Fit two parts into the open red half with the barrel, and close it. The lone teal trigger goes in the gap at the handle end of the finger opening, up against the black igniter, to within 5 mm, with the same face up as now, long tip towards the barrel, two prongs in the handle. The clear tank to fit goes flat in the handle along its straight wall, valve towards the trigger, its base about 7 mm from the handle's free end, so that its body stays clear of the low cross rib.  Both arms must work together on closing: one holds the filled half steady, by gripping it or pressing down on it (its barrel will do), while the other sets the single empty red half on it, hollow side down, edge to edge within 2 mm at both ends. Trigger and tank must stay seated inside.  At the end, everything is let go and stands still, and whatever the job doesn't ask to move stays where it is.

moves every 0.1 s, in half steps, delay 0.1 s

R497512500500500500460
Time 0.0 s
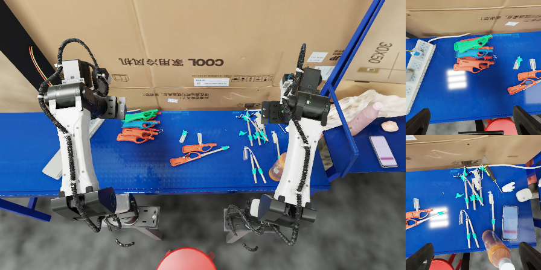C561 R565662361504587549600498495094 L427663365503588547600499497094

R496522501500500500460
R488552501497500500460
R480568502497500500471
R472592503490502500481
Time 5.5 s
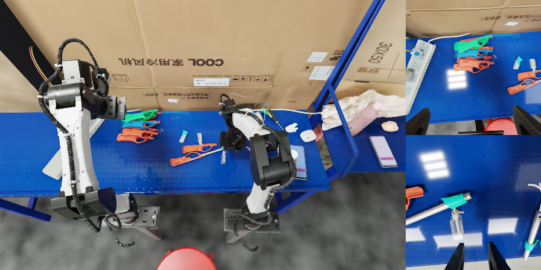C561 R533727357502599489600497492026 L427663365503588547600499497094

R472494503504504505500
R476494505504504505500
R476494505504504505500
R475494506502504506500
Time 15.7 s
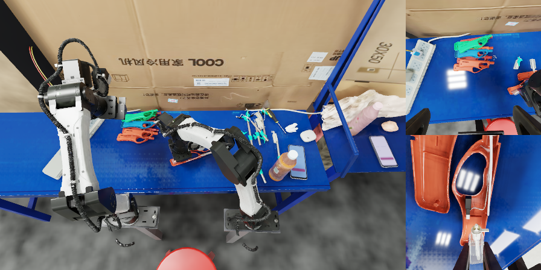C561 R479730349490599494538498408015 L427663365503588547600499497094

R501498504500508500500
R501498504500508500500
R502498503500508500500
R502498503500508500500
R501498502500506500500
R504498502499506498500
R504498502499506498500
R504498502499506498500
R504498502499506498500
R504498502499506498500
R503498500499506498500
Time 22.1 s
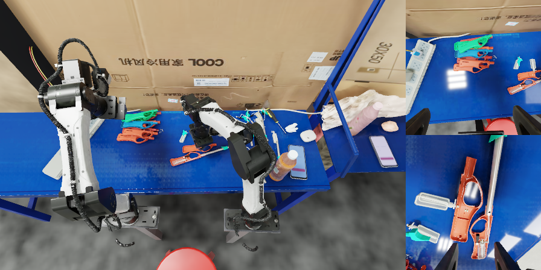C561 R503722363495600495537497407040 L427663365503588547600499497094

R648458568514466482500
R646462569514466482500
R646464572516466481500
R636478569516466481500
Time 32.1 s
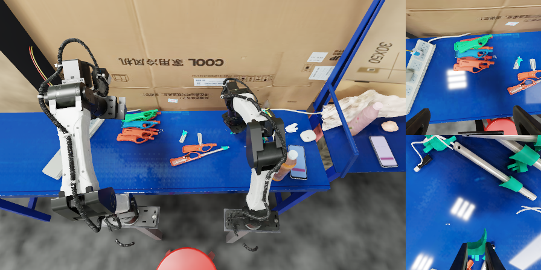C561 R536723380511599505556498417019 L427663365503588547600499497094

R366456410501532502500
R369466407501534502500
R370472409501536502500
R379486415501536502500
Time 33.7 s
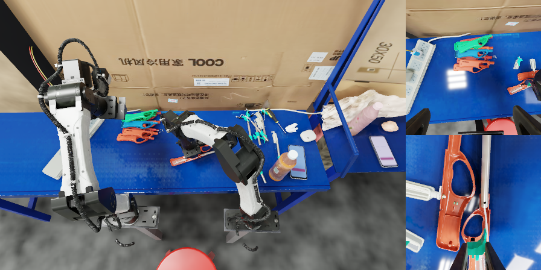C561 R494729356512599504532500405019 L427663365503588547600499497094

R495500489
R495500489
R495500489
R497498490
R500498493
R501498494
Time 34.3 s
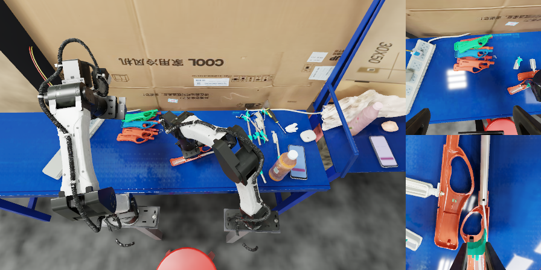C561 R493730355512599504533500406019 L427663365503588547600499497094

R501498494
R501498494
R501498494
R501498494
R502498496
R502498496
R502498496
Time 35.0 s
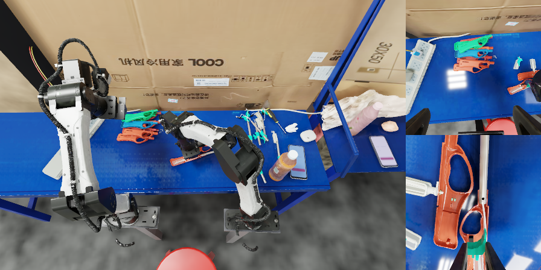C561 R493730355512599504533500406019 L427663365503588547600499497094

R503498498
R503498498
R503498498
R503498498
R503498498
R503504498
R504510499
R504510499
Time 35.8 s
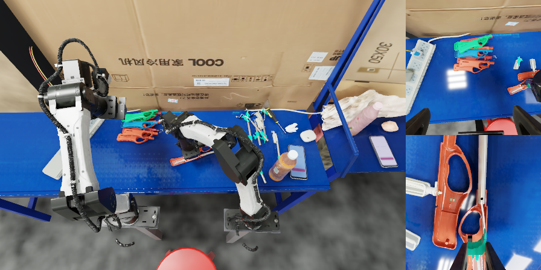C561 R493730355512599503533499406019 L427663365503588547600499497094

R504516499
R503522500
R501520502
R497520507
R494518509
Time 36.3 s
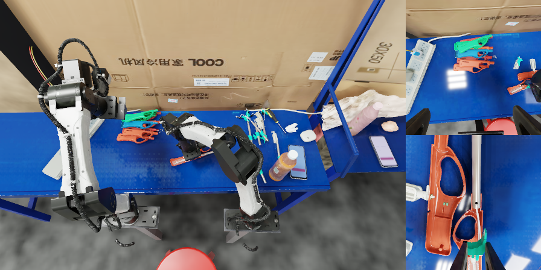C561 R494731353514599501533497406019 L427663365503588547600499497094

R494514509504498505500
R496512508
R494510509
R494506509504498505500
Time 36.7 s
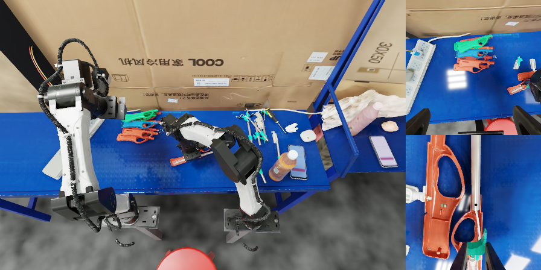C561 R494732353513599501533497406019 L427663365503588547600499497094

R495506511
R495506511
R495506511
R494506509
R494506509
R495506511
R495506511
R495506511
R495506511
R495506511
R496506508
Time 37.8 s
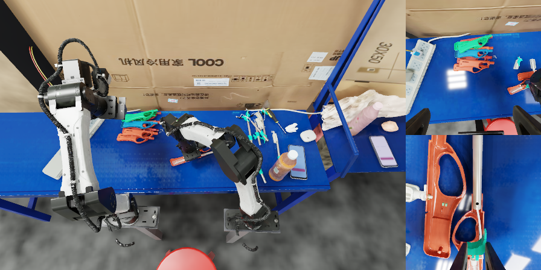C561 R494733354512599502533497406019 L427663365503588547600499497094

R498504504
hold
hold
hold
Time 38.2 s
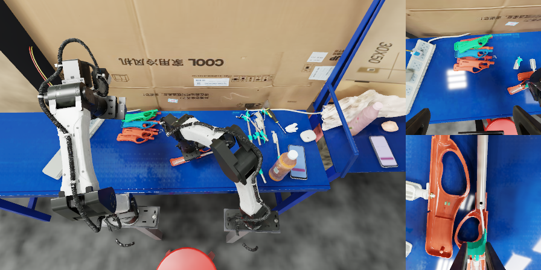C561 R493733354511599503533499406019 L427663365503588547600499497094

R501506502
R502508503
R502510503
R502510503
R500506503
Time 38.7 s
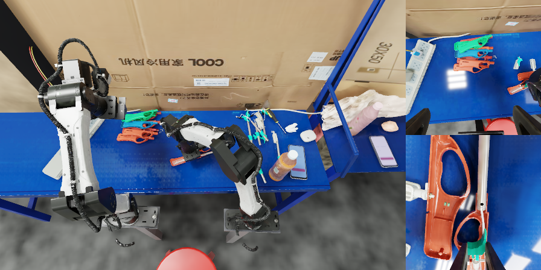C561 R493734354511599503534499406019 L427663365503588547600499497094

R497504502
R498504501
hold
hold
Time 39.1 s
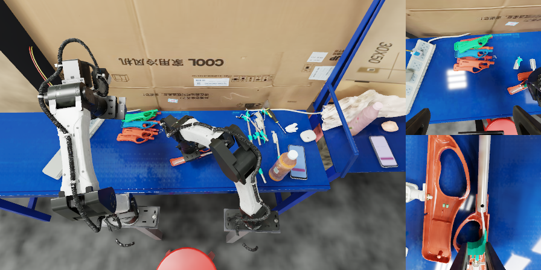C561 R493735354511599503534499406019 L427663365503588547600499497094

hold
R498500501500500500522
R498500501500500500522
R498498501500500500513
R498496501
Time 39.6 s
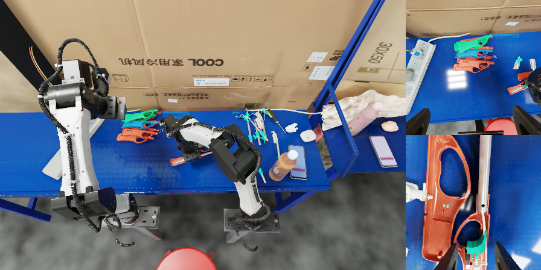C561 R493735354511599503534499406040 L427663365503588547600499497094

R498484501
R498472501
R493450507498488501500
R486428515497478502500
R484432519493442510500
R489452513488410514500
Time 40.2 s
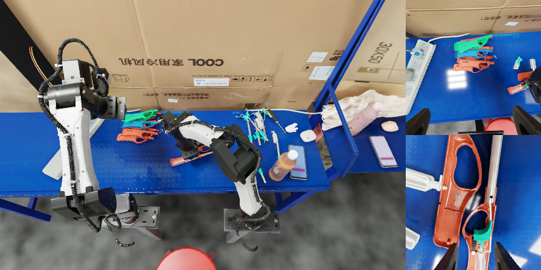C561 R490730356509600504541500409040 L427663365503588547600499497094

R499472506486386515500
R496472508490372520500
R490472510496366525500
R485470513501362529500
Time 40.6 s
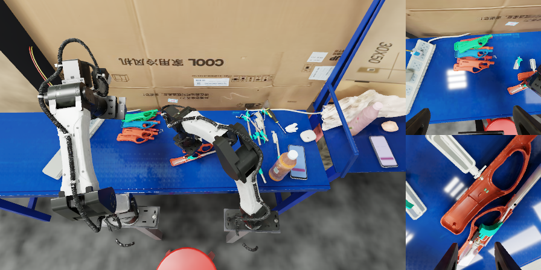C561 R490729358502600498580497440040 L427663365503588547600499497094

R482470516507360534500
R478470518515358538500
R478472518522360541500
R477468519529360543500
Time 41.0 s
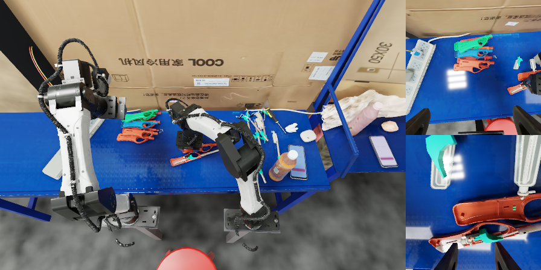C561 R489730359492599492600508502040 L427663365503588547600499497094

R473462524536362546500
R470458527540362548500
R468460528545362549500
R470462527551364550500
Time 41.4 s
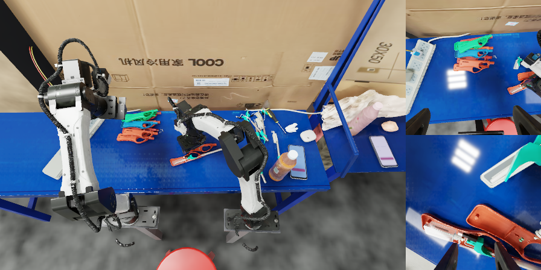C561 R487730360480597490575522562040 L427663365503588547600499497094

R472462526554372547500
R472460526557380548500
R470462527553398543500
R470464527548414539500
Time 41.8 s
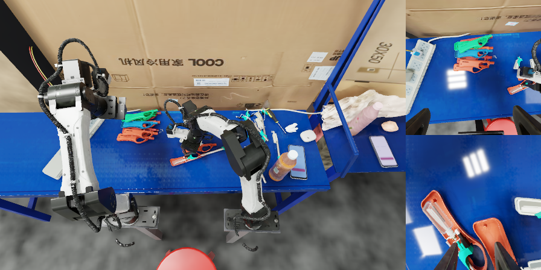C561 R485732361469594489522518596040 L427663365503588547600499497094

R473472524538442532500
R476478522528466524500
R481478518518482519500
R481472518515490517500
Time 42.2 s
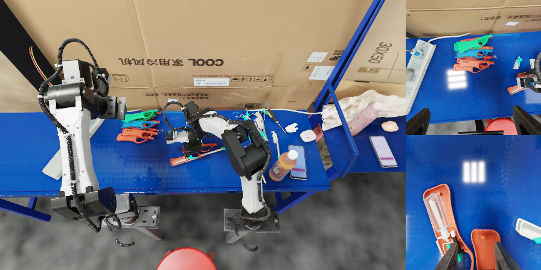C561 R484733361463592491493507600040 L427663365503588547600499497094

R483470517512494516500
R486470515509498516500
R488470514508498514500
R489472513507500513500
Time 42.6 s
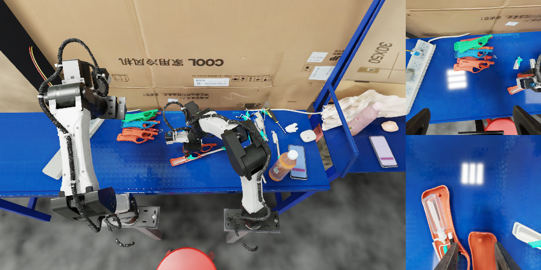C561 R483733362461592492490505599040 L427663365503588547600499497094

R489470513507500513500
R488470514507500513500
R488470514507500513500
R489470513507500513500
R489472513507500513500
R489470513507500513500
R489470513508500511500
R489472513508500511500
R489472513507500513500
R489470513507500513500
R489470513508500511500
R489470513508500511500
R489470513508500511500
R489470513508500511500
R489470513508500511500
R489472513505500511500
R493474510506500508500
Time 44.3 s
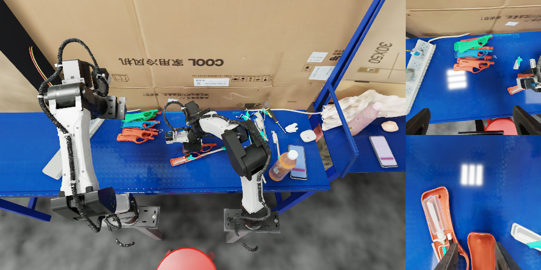C561 R482732362460591492490504599040 L427663365503588547600499497094

R493482507505500506500
R495486506504500505500
R495486506
R496486505
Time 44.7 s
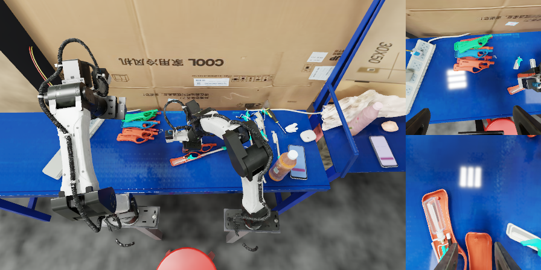C561 R482731363458591493490503599040 L427663365503588547600499497094

R496488505
R495494506
R493500507
R492502506
R494508505
R494514502
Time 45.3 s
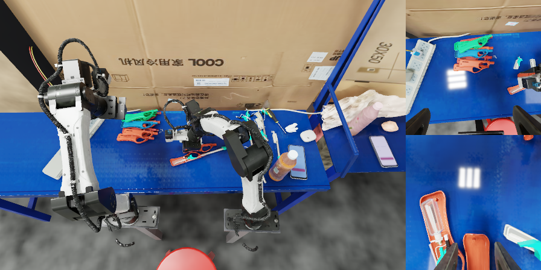C561 R482731364457590495490501599040 L427663365503588547600499497094

R496516501
R496518501
R496520501
R496518498
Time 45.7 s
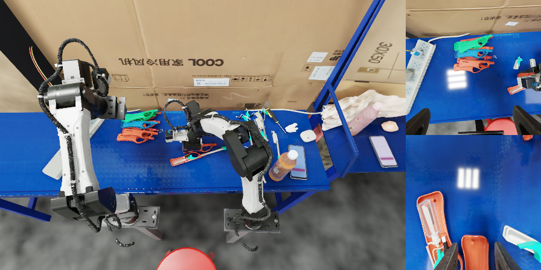C561 R481731364456590496490500599040 L427663365503588547600499497094

R496518498
R498516497
R498516497
R498516497
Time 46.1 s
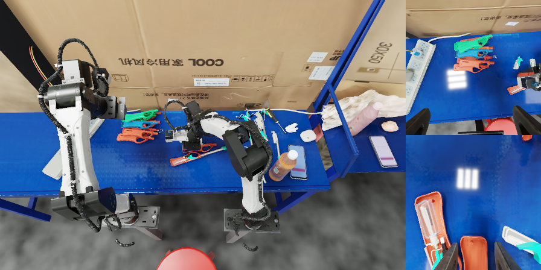C561 R481732364456590496490499599040 L427663365503588547600499497094

R498516497
R498516497
R498516497
R498516497
R498516497
R499516496
R499514496
R499512496
R499512496
R499512496
R499512496
R498512497
R499508498
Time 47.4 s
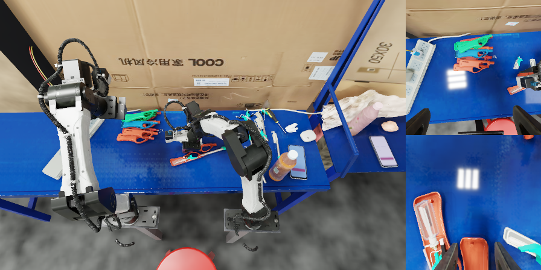C561 R481733364456590495490500599040 L427663365503588547600499497094

R499504498
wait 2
R497504500
R499508498
R499512498
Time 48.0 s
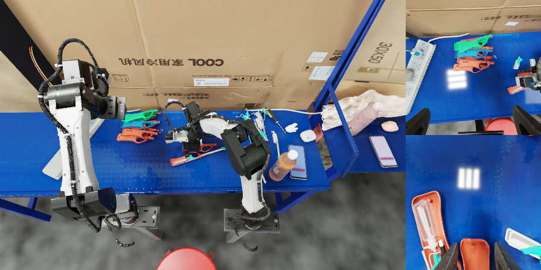C561 R481734364456590495490501599040 L427663365503588547600499497094

R498516497
R499514498
R499512498
R498508501
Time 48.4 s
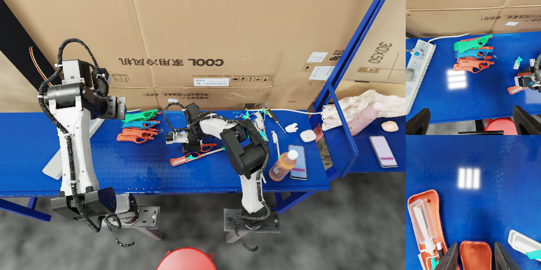C561 R481736364456590495490501599040 L427663365503588547600499497094

R497504500
hold
hold
hold
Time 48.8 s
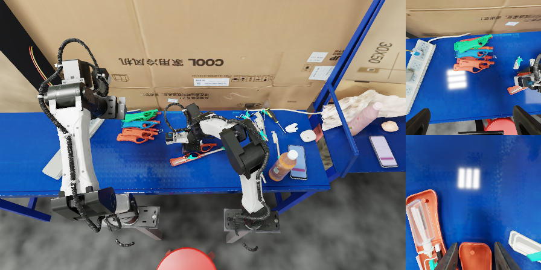C561 R481736364456590495490501599040 L427663365503588547600499497094

R499502498500500500494
R499502498500500500494
R500502500500500500489
R500502500500500500489
R500500500500500500489
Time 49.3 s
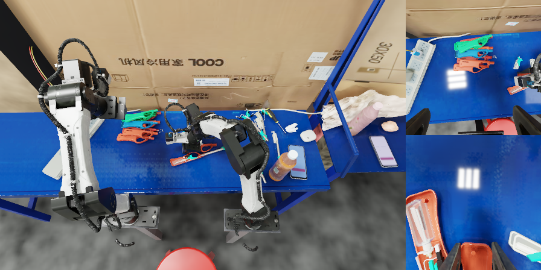C561 R481736364456590495490501599034 L427663365503588547600499497094

R500500500500500500494
R500500500500500500494
R499500498500500500494
R499500498500500500504
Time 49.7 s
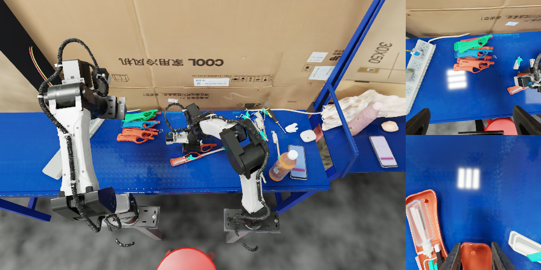C561 R481736364456590495490501599033 L427663365503588547600499497094

R500496500
R500492500
R500486497
R499478496
R503470493
R501460492
R501450492
R502442489
R500442493
R496446498
R496452501
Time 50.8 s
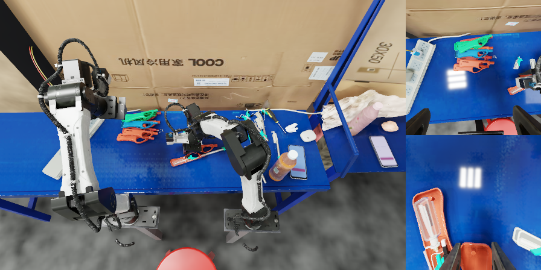C561 R482735362457590493490502599033 L427663365503588547600499497094

R494456502
R492456503
R492454503
R492454503
R492454503
R492454503
R492454503
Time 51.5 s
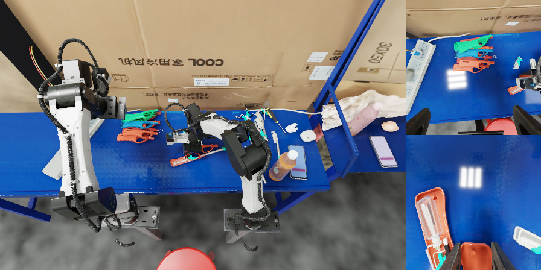C561 R482734362457590493490503599033 L427663365503588547600499497094

R492460506505500504500
R496474505
R500494500
R502504496
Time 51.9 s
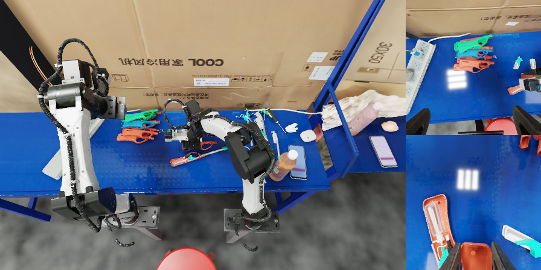C561 R481728363456589496490500599033 L427663365503588547600499497094

R502504499
hold
hold
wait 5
R500490500 L503500500505506496460
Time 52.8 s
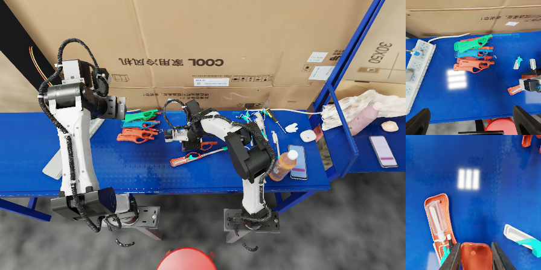C561 R481729363456590495490500599034 L427663365503588547600499497094

R500478500 L506502501511512495460
R501448502494510502500 L518508502525528487474
R502424503489518505500 L534508503540542483494
R506412508472548516500 L559508507559562479500
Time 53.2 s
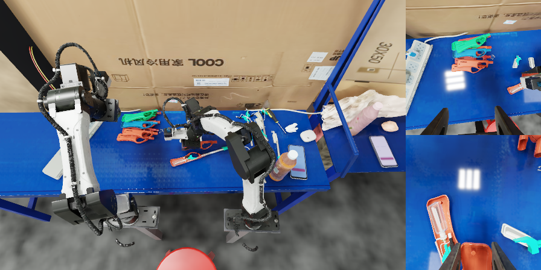C561 R481725363456590495491502600034 L427666363508587549600495492051

R507412510456572524500 L581504516574576476500
R515430511436594531500 L595504522582586477500
R513442515424602535500 L602500528588588481500
R509448516415602537500 L605494525592590483500
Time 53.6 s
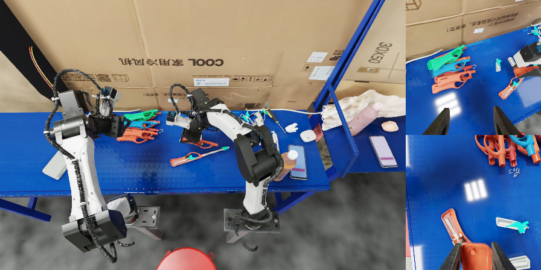C561 R481713366444583495523521595034 L437674362535570562592488462049

R505452514409600538500 L604490521594588486500
R502456516403594540500 L605488515595586488500
R501456519400592543500 L606488510598584489500
R501454522396586543500 L608486503599586490500
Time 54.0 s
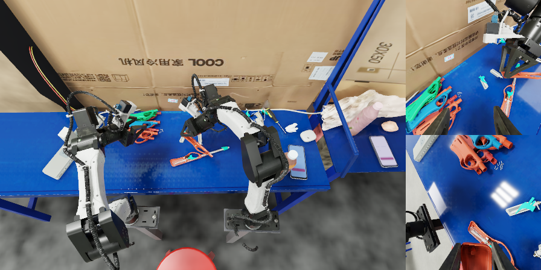C561 R483706368429570493556563554034 L451681364564543563570500429049

R502454523394580545500 L603486499600584492500
R500450524390572545500 L595486498596580492500
R500452524385564546500 L588488496591574493500
R501454522387554542500 L579482493581562496500
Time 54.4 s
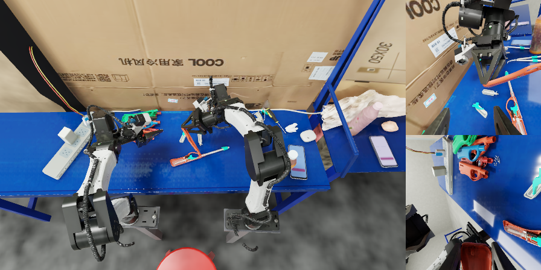C561 R484702371414551493551585489034 L466685365587518546540526412049

R501462519389544541500 L569478490571550496500
R502472516401534534500 L553476489552534497500
R504482512414524528500 L541482488533520498500
R503490510436516521500 L523486488516512498500
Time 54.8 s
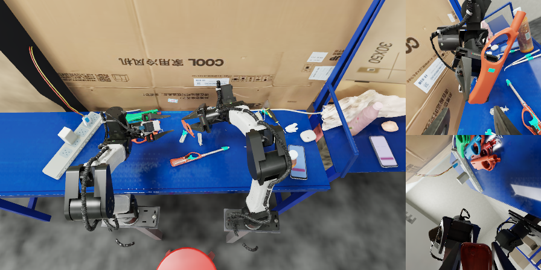C561 R484696373405532493529571436034 L475685366596506529522552417049

R504498509455510516500 L515496489506508498500
R505508506473506510500 L507502493
R507512507485504506500 L506506491
R507518507492504503500 L506508491496504498500
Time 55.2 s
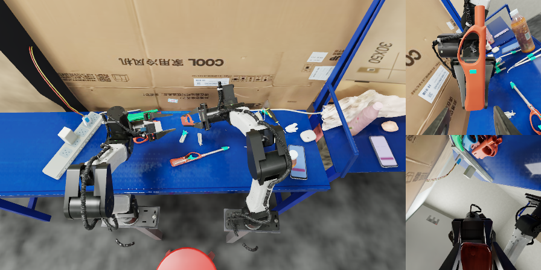C561 R483693373403523492521557420034 L477683366596504527520558421049

R509520506495504504500 L506510491494504499500
R509522506 L506510491494504499500
R509520506 L506512491494506499500
R509516506 L506512491492506499500
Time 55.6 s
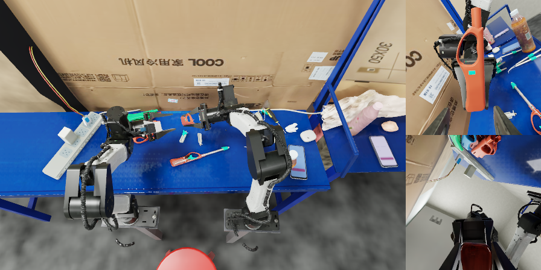C561 R483693373403522492520554418034 L477682366596503527520559421049

R509516506 L506512491494504499500
R509518506 L506510491494504499500
R509518506 L507510490494506499500
R509518506 L506510491494506499500
R509518506 L506510491494504499500
R509518506 L507510490494504499500
R509518506 L506510491494506499500
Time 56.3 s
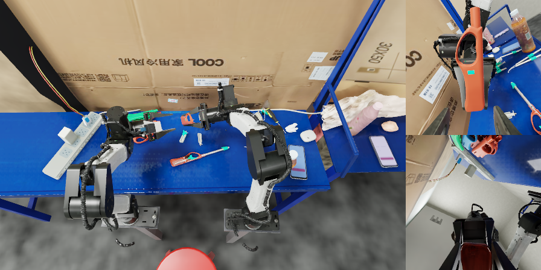C561 R483693373403522492519555418033 L477682366596504527520558421049

R508516504 L506510491494504499500
R504514502 L506510491494504499500
R501510502 L506512491494504499500
R498510501 L506510491494504499500
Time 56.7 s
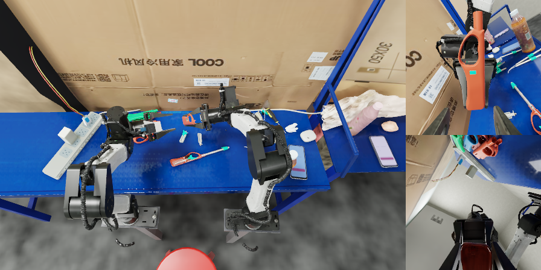C561 R484694374403521493518556419033 L477682366596504527520558421049

R498510501 L506510491494504499500
R500510500 L506510491494504499500
R500510500 L506510491494504499500
R500512500 L506510491494504499500
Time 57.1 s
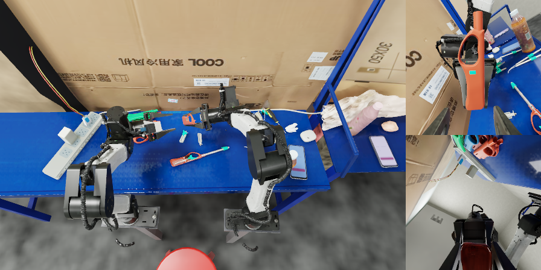C561 R484694374403521493518556419033 L477682366596504527520558421049

R500510500 L506510491494504499500
R500510500 L504508492494504499500
R500512500 L502506496
R500510500 L502504496
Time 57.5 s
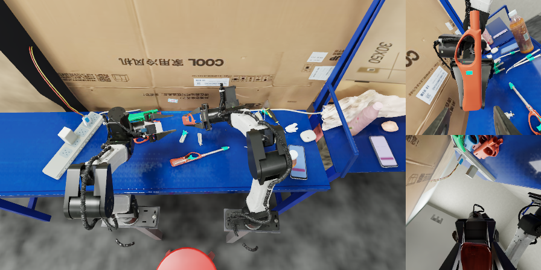C561 R484694374403521493518556419033 L478683365597504526519557420049

R500510500 L502504496
R500510500 L502504496
R500510500 L502504496
R500512500 L506504498
R500510500 L513504501495504496500
R500510500 L517504503495504496500
R500506500 L518504504496502495500
R500506500 L512500503
R500506500 L512500506
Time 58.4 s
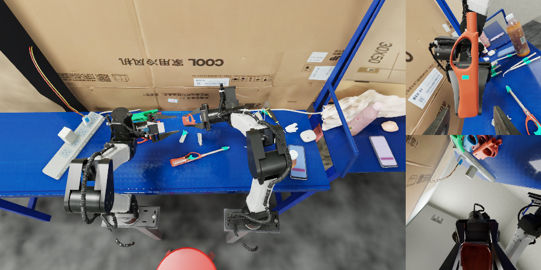C561 R484694374403521493518555419033 L480684364597503522517555418049

R500506500 L513498511499496496500
R500506500 L515500514
R500506500 L515502517499496496500
L509498516499494496500
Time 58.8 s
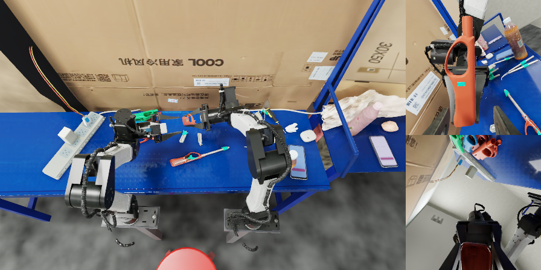C561 R484695374403521493518555418033 L483685364598501519516554417049

L509498516500492497500
L512496516500492497500
L515498517502492499500
L516500518499492498500
